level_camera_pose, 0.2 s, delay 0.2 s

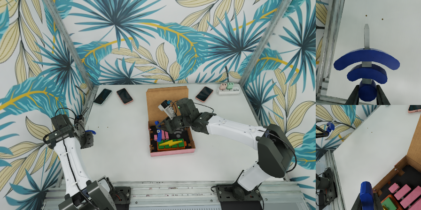R -5 671 403, -83 53 15, 45 49 75, 13. L -351 688 329, -8 91 40, 98 0 20, 23. Camera 859, -1 78 62, 100 2 0
R499668351417553515545549575013 L412672332492591540598500520023

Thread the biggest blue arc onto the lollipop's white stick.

R498669351416553514544550575005 L412672332492591540598500520013
